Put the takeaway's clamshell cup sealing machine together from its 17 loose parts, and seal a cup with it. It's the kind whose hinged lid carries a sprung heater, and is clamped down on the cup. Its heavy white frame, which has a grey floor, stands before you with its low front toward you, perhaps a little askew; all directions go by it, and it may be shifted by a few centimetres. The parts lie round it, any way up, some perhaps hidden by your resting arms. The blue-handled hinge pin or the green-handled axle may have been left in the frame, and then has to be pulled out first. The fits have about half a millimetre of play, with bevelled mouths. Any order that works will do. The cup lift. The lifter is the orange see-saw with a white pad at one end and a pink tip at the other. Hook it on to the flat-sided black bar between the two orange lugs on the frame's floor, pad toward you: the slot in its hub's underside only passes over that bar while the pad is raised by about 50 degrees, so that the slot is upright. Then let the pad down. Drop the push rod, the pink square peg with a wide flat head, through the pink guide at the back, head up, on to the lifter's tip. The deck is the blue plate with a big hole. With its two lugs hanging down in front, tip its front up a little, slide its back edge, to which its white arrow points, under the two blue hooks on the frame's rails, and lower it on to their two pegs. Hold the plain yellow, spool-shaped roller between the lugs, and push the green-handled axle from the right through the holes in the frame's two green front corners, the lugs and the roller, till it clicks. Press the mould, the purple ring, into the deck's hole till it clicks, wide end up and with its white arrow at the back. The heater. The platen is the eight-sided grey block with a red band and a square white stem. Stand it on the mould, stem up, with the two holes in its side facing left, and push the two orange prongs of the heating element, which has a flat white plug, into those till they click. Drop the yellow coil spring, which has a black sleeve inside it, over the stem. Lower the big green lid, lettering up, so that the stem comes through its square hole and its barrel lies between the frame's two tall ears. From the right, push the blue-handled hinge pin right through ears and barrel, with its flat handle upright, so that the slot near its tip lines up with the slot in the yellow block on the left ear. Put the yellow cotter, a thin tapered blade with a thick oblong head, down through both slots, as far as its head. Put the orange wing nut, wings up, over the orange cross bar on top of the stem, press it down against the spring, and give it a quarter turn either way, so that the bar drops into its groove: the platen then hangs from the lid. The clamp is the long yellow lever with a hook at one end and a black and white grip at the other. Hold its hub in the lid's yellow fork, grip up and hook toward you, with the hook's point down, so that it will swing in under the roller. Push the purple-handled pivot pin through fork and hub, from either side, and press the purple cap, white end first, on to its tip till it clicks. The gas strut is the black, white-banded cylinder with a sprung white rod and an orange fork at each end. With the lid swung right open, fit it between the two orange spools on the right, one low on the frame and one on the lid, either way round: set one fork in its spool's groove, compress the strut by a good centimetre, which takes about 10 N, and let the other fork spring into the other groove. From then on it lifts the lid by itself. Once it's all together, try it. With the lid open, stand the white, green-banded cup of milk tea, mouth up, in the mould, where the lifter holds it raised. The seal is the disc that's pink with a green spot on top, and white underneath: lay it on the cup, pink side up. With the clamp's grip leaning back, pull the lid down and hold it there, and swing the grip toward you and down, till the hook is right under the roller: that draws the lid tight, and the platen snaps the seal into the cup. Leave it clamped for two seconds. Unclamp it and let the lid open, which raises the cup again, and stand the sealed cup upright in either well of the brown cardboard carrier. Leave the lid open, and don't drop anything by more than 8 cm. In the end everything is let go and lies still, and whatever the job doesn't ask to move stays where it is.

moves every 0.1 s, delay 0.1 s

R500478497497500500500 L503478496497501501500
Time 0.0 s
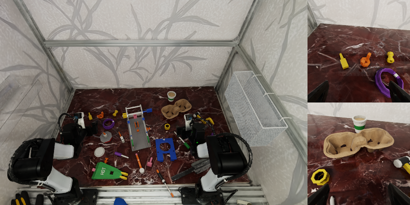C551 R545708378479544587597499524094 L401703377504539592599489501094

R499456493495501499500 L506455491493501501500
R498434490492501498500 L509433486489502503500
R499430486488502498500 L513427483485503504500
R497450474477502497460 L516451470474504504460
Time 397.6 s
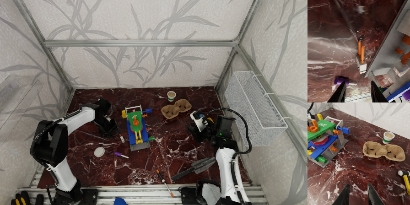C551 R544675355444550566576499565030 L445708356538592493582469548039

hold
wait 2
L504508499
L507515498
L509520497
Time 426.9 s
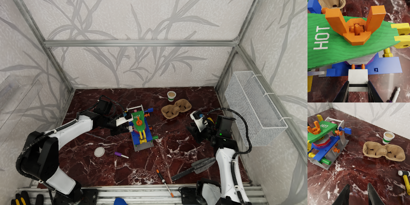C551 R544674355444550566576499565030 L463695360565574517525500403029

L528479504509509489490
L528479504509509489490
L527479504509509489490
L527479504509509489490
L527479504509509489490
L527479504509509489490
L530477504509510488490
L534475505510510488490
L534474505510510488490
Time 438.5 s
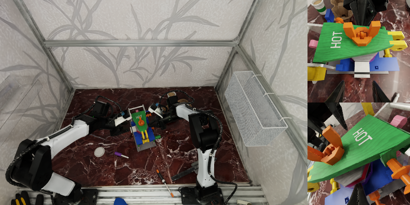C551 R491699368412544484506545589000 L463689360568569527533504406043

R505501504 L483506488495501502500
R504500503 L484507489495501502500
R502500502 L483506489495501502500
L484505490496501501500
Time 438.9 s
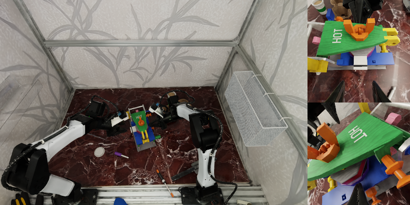C551 R492699369412546485508545589000 L460687358568569526532504405043

L485504490496501501500
L485504490496500501500
L485504490496500502500
L488505491496500502500
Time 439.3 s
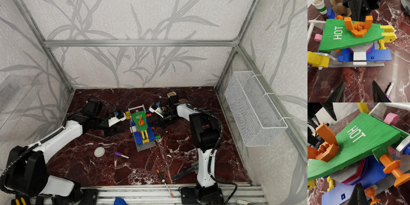C551 R493699369412546486509544589000 L457686357568569525531504405043

L490507492496500502500
L492508494496500501500
L492508495496500501500
L492507495496500501500
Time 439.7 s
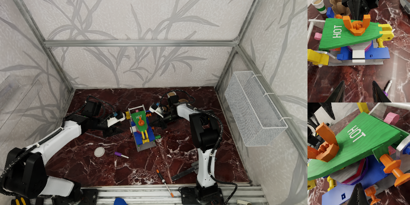C551 R493699369412546485509545589000 L456685356568569524530504405043

L493508495496499501500
L494507496497499501500
L497506496
L498506496
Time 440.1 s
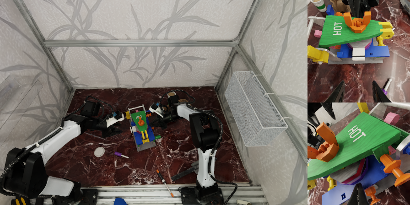C551 R493699369412546485509544589000 L455686355568569524531502405043

L498505497
L499502498
hold
hold
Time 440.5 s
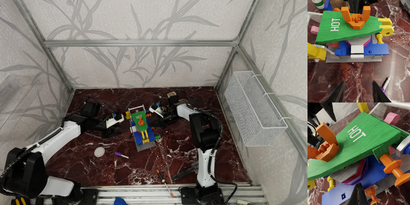C551 R493699369412546485509544589000 L454687355567570523531501405043

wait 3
R497499499
R493499497499499501500
R491499497
R489498497
R490498497
R489498497
R490498497500500502500
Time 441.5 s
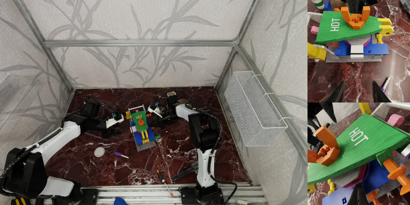C551 R491699369412546485508545589000 L454687354568570523531501405043

R489499496
R487499493
R485499491
R485499490500497502500
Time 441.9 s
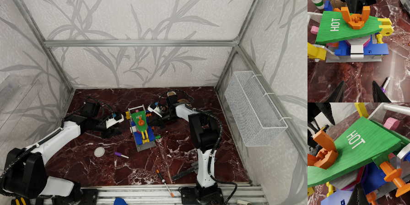C551 R490699370412546486509545589000 L454687354568570523531501405043

R485499490500497502500
R486500490500496502500
R486500490500496502500
R486500489500496501500
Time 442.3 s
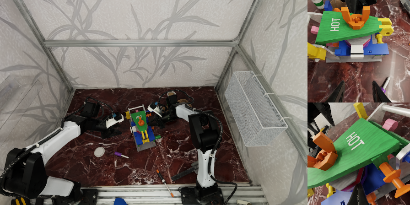C551 R490698370412545487510545589000 L454687354568570523531501405043

R486500490500496501500
R486500490500496502500
R486500490500496501500
R486500490500496501500
R483500488500496502500
R479499487500496502500
R476499486500495503500
R473499484500494503500
R471499482500493503500
R469498481500493504500
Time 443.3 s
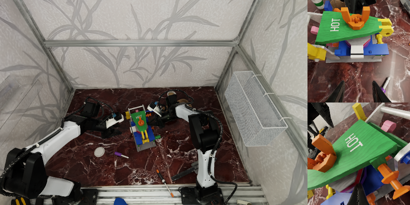C551 R490698370412546488511545589000 L454687354568570523531501405043

R470498481500493504500
R471498481500493504500
R471498480500493504500
R473498480500493504500
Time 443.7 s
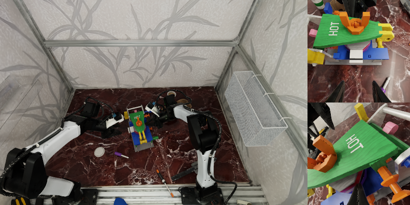C551 R487698370412545487510545589000 L454687354568570523531501405043

R475499481500493504500
R477499481500493504500
R478499482500493504500
R479499482500493504500
